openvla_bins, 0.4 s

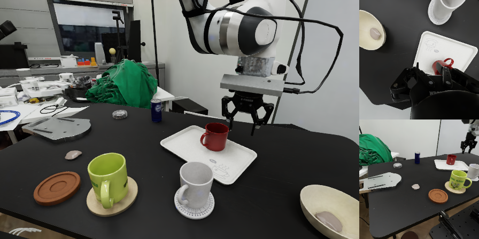R 190 33 540, -3 91 42, -88 -22 42, 62. Camera 392, 3 -90 -43

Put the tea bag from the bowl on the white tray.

151 141 103 128 133 131 178
